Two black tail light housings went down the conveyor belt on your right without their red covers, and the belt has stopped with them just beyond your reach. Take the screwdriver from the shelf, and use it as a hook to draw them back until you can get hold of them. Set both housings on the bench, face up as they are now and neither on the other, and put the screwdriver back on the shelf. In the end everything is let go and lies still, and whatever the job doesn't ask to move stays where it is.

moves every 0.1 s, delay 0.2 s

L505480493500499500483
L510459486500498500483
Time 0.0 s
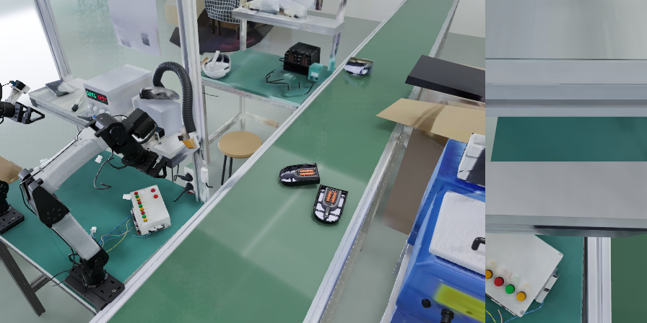C538 R429682471522588541586502449094 L295678558546553571584500446095

L514439480501497500472
L511433478502494499481
L513446475499490500479
L516458474496488501488
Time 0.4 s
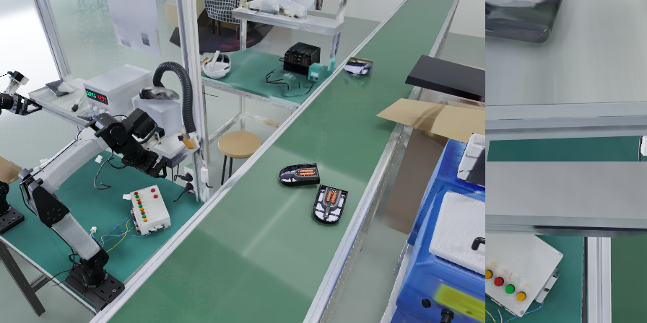C538 R429682471522588541586502449094 L300664554548551571583501444066

L519475477495486502492
L516487484495482503500
L511496489496481503500
L501497496499482502500
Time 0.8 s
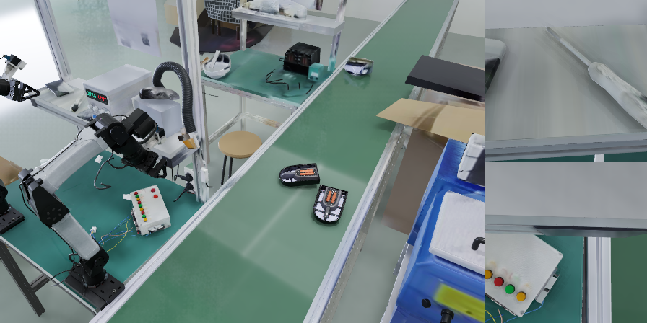C538 R429682471522588541586502449094 L312647543550550571581500442050

L498495498500483501500
L496492498501486500500
L501489495502489499500
L502494496501490500500
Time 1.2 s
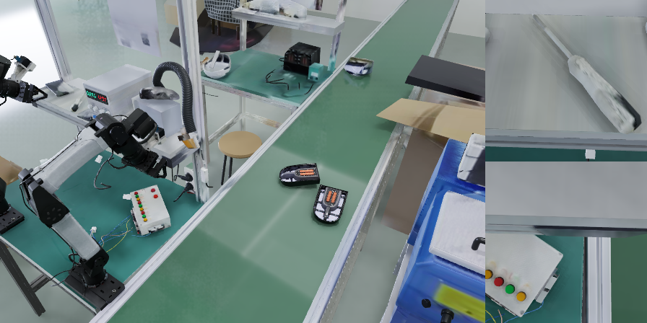C538 R429682471522588541586502449094 L319647539541554573587501450050

L501496498501491501500
L500496499501492501500
L498496499501493501500
L499496499501494500500
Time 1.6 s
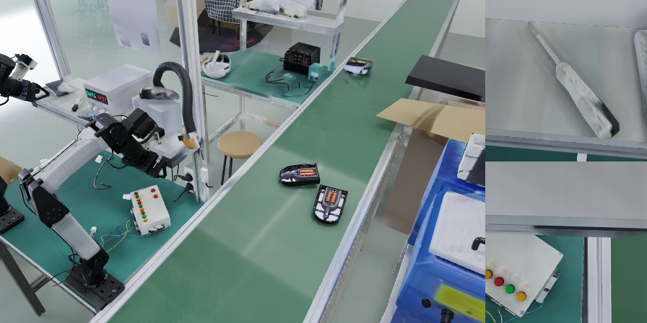C538 R429682471522588541586502449094 L323645537538553576589501455050

L499496499501495500500
L500497499502495501500
L499497500502496501500
L497498501502497501500
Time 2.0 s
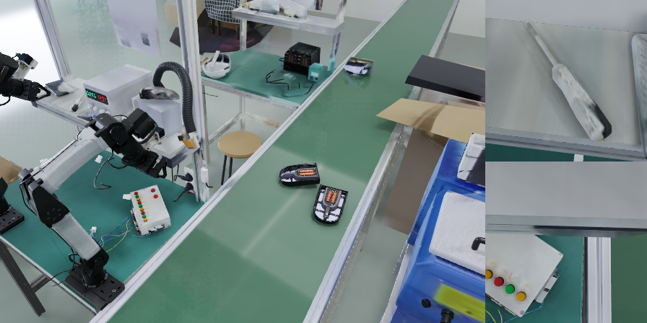C538 R429682471522588541586502449094 L324644535536553577590500457050

L495499503501497501500
L495498502501497501500
L495498502501497501500
L496498502502497501500
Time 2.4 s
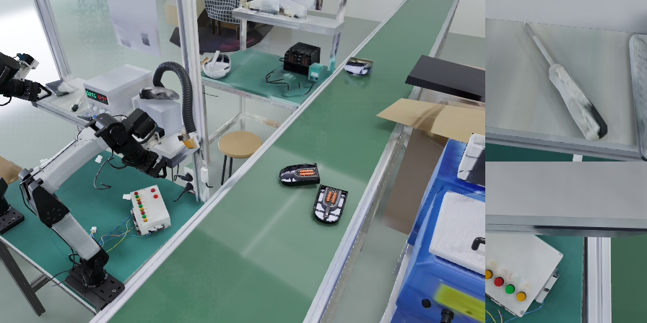C538 R429682471522588541586502449094 L325644535535553577591501458050

L496499502502498501500
L497499502
L497499502
L497499502
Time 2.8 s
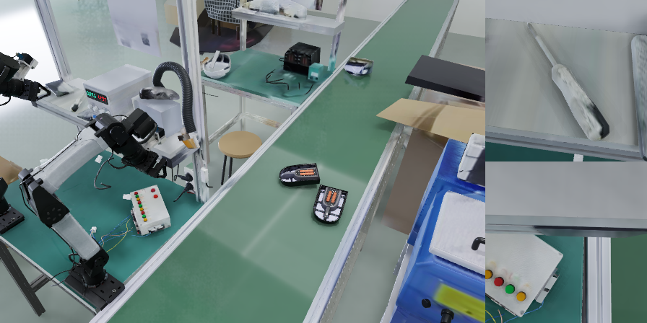C538 R429682471522588541586502449094 L324643535535553577591501459050

L497499502
L497499502
L497499502
L497499502
L497499502
L497499502
L498500501
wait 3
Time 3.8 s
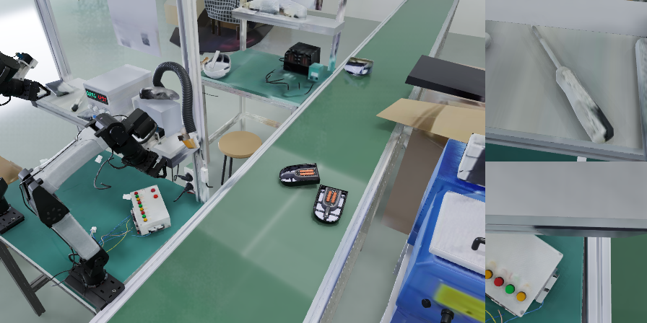C538 R429682471522588541586502449094 L324643535534552578592502460050

hold
L503504514499498501500
L508508527497496501500
L514511538496496501500
L518510529497499500500
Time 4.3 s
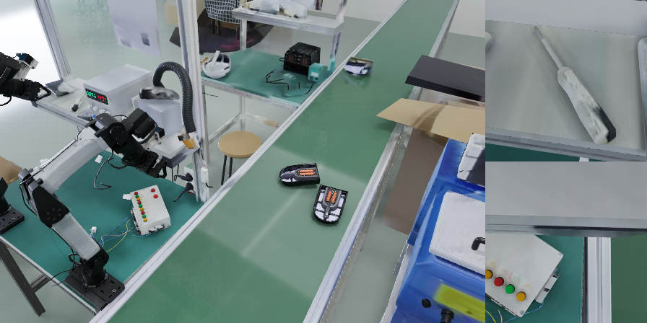C538 R429682471522588541586502449094 L323644537531553579592503462050

L524512528496502500500
L524511531496502499500
L524511539496500498500
L522508530497501498500
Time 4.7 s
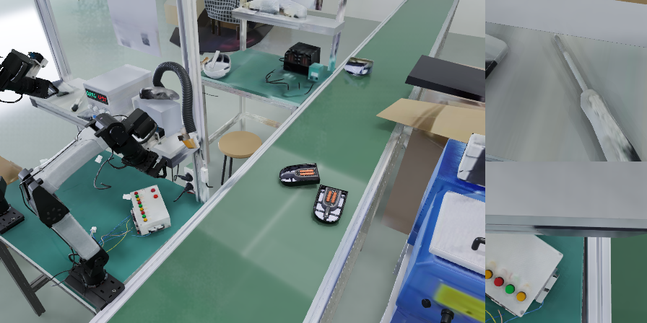C538 R429682471522588541586502449094 L325648548525556579595504468050

L523505529497502497500
L522502532498501497500
L521503540498499496500
L519505531498500497500
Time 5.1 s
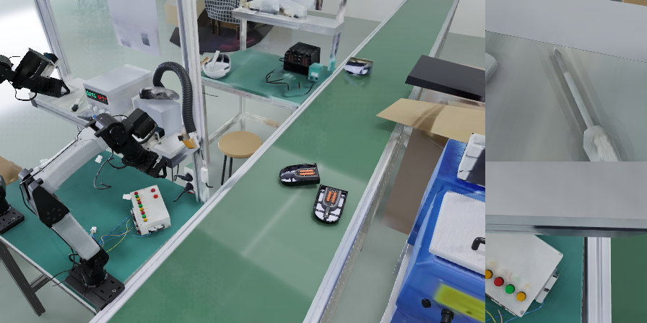C538 R429682471522588541586502449094 L330652558521560577596505471050

L519510530496500498500
L517510532496499498500
L515511536496497498500
L510514526495498500500
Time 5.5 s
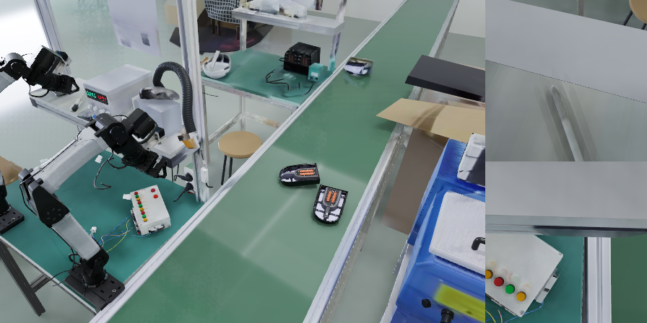C538 R429682471522588541586502449094 L334655569518562577597503475050

L507518517494498501500
L503518511494498500500
L501517511494497499500
L501517512494496499500
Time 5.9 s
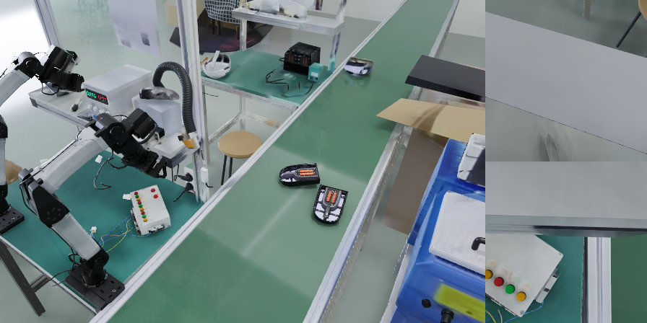C538 R429682471522588541586502449094 L337659578514564575598504479050

L503519511494497499500
L504515508495498499500
L503512505495499498500
L502513503495499499500
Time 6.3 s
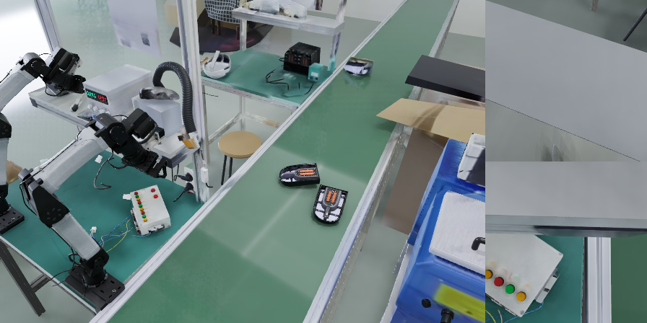C538 R429682471522588541586502449094 L336663580510567574598504483050

L503515503494499499500
L503517503494499499500
L503518503494499500500
L503516503494499500500
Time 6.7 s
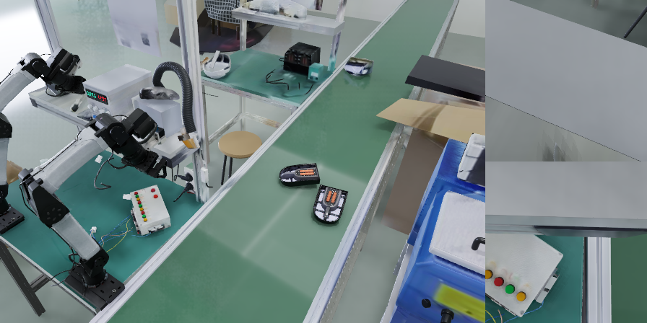C538 R429682471522588541586502449094 L336664581510568573599503484050

L503510503496499499500
L503508503496500499500
L503506503497500498500
L502504503498500498500
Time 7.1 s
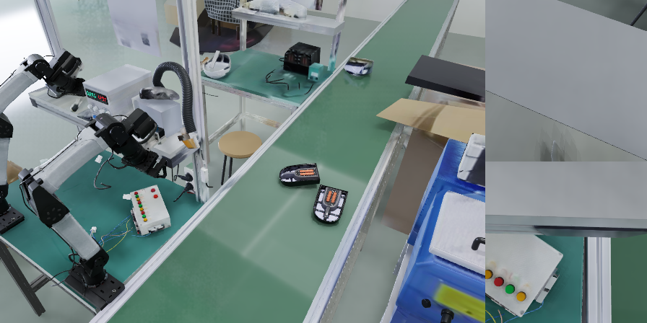C538 R429682471522588541586502449094 L336667581508570571599504485050

L502504503
L502504503
L502504503
L502504503
L502504503
L502504503
L502504503
L502504503
L502504503
L503504503
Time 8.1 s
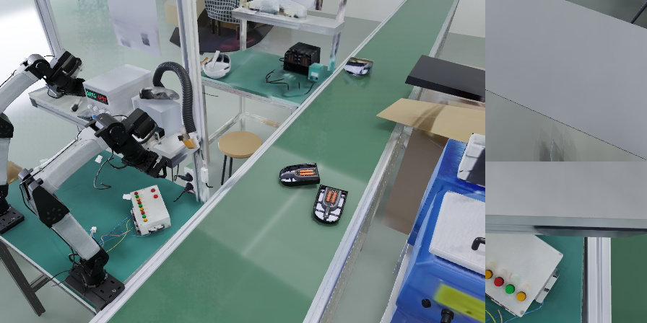C538 R429682471522588541586502449094 L336667581508571570599503485050

L503504503
L503503503
L503503503
L503503503
L503503503
L503503503
L503503503
L503503503
L503503503
L503503502
L502502502
L502501502
L502502502499500499460
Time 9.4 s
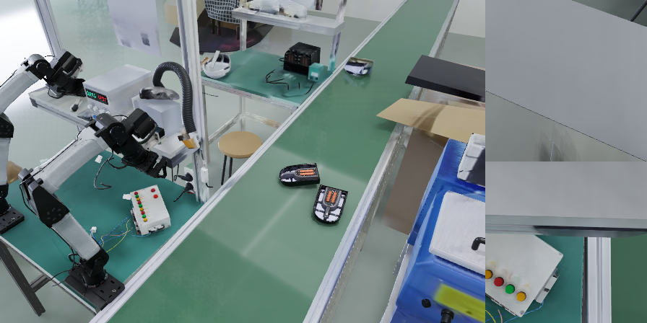C538 R429682471522588541586502449094 L336668581508571569599503485050

L502501502499500499460
L502501502499500499470
L502501502499500499489
L501502501499500499491
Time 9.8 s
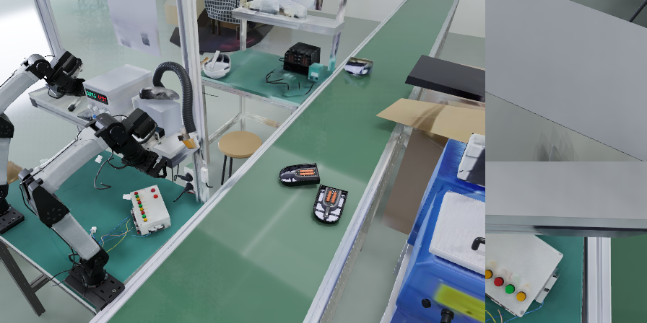C538 R429682471522588541586502449094 L336668581509571569599503485011

L501502501499500499491
L501502501499500499491
L500487496504500499491
L499473492509500498491
L497459488514499497491
L496462489513499497491
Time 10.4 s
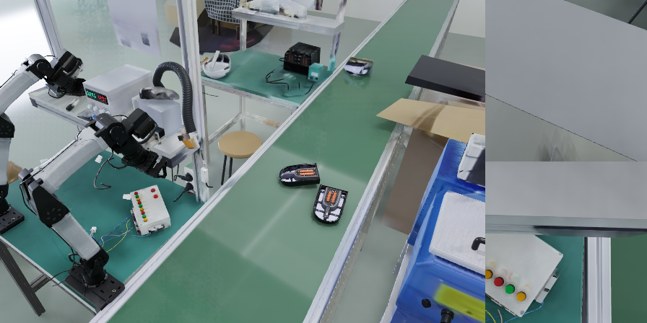C538 R429682471522588541586502449094 L336668581509571570599503485010

L490457481514500496491
L483454475515500495491
L481453471516500495491
L481462466514502494491
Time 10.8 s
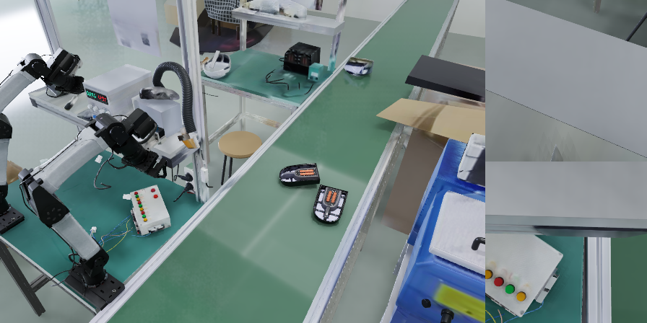C538 R429682471522588541586502449094 L337662577509565575599504485010

L480474465511503495491
L479485463508503497491
L487485476507502496491
L488486475506502496491
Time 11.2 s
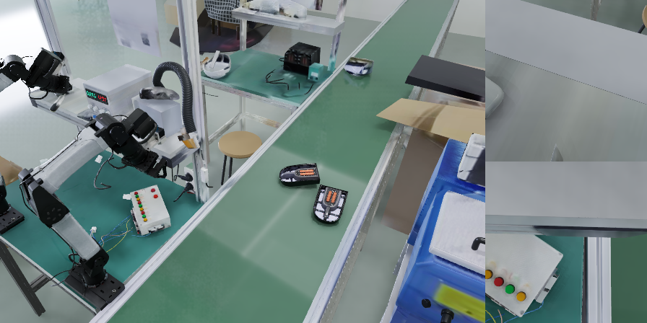C538 R429682471522588541586502449094 L330654565513558580598504481010

L486490473506502496491
L481494465505503497491
L484490473505502496491
L481487473505501495491
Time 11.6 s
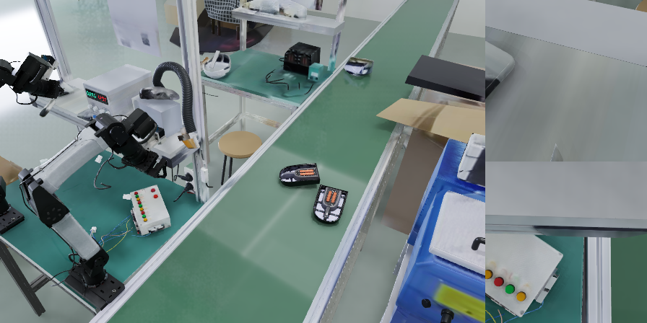C538 R429682471522588541586502449094 L327654555517555581597505476010

L481493471504501496491
L478499463503502499491
L481498473
L480502475500500499491
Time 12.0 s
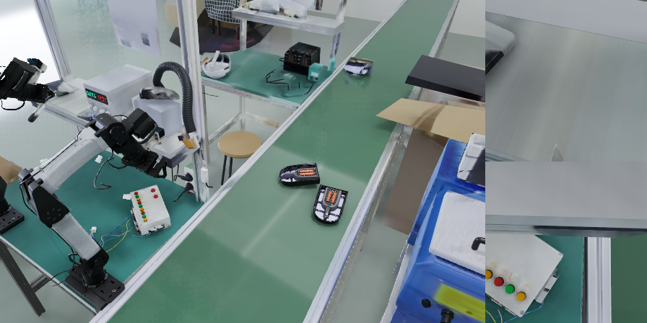C538 R429682471522588541586502449094 L323652545524552582596502471010

L481511474498501500491
L482517466496504501491
L485525467492505500491
L488530473488504500491
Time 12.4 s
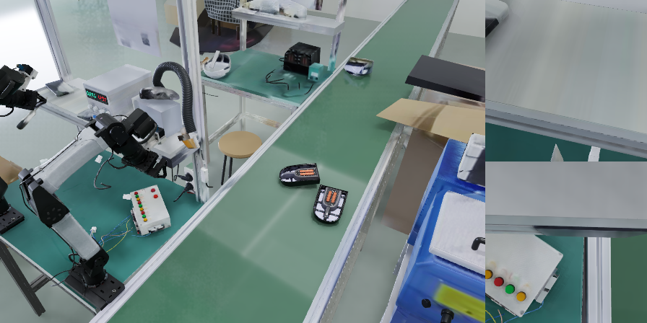C538 R429682471522588541586502449094 L320653536528552581594501467010

L492531480487503500491
R488501501505497498489 L499535481484505500491
R476501502510494495489 L504539479482507500491
R473500501512493495493 L506534482483507499491
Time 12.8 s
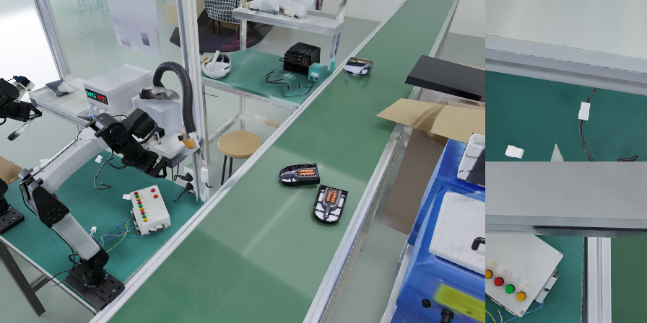C538 R429682471522588541586502449092 L318663526533561573592498460010

R469494504516491494488 L509533481482507497491
R470493508518491493488 L511534481481508497491
R473498510515492495494 L511529482483508497491
R470497510516491495489 L513530480482508497491
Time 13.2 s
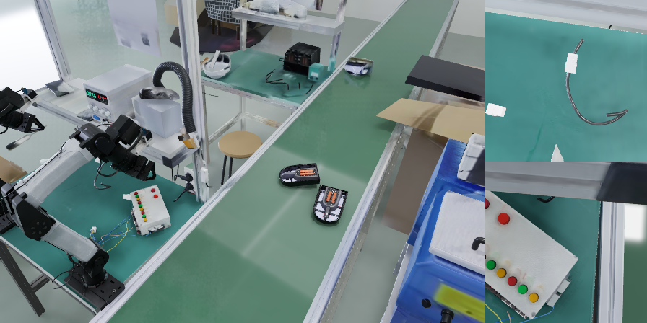C538 R420683470524583551590501456076 L319675521534573560590494456010

R470495510517491494489 L515531479481509496491
R473496509515492495494 L513528481484508496491
R470494508516492494492 L516524481482505496491
R468493508517492493492 L520520480480502494491
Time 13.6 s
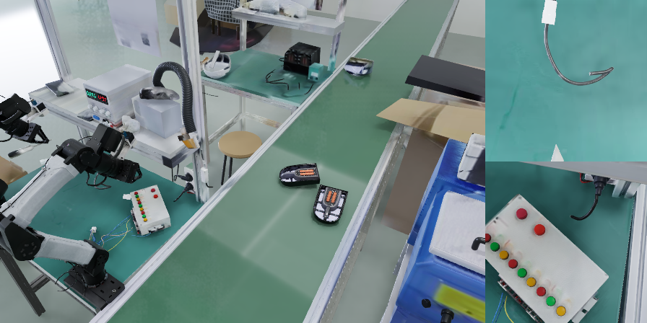C538 R409684471522573564594501467062 L321687517536582544588486454010

R475496507513494495495 L517515484483500495491
R476493505513495494494 L518514485482496496491
R475491506514495493494 L519510485482493495491
R476496506511495494500 L517507489484493496491
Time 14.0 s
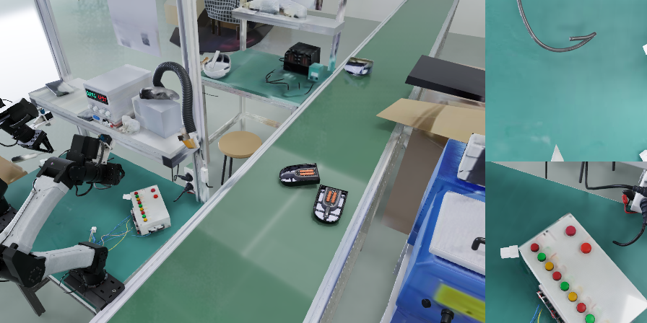C538 R397684471516562577598499481054 L324694513538588530587477456010

R476493503512496493500 L517504489484491495491
R478490503513498492500 L517502490483489495491
R478492503511497493500 L516500490485490495491
R480491503511499493500 L518498491485489495491
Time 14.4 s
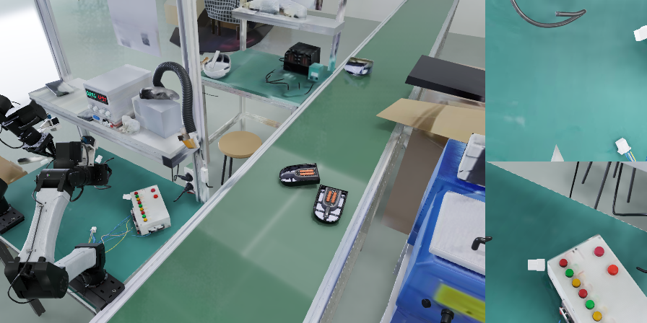C538 R385683472507554584600493496049 L329698510537591519590471467010

R481490504512501493500 L519496490484488495491
R479491503511499493500 L518495491486489495491
R478492504511499493500 L518496491485488495491
R477492505511499492500 L518497490484487495491
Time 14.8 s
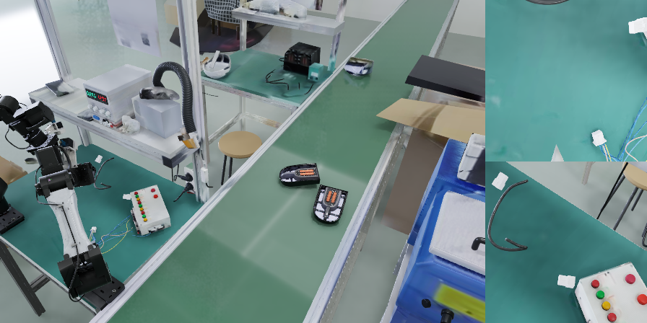C538 R372682471498547588598485511049 L333700508536593511593467482010

R477494505510499493500 L517496491485488495491
R474494505510497494500 L518497491484488495491
R476493505510497494500 L517496491484488495491
R474492504510496495500 L517496491485489495491
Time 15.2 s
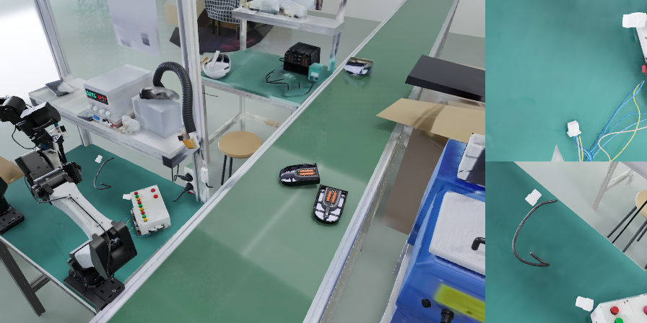C538 R362682471492541591595476519049 L337702506536593503593464498010

R483493504508498496500 L514494493489492496491
R486494504507499496500 L513493493490494496491
R488494503507499497500 L512493494491494496491
R486495502506497496500 L511494495492495496491
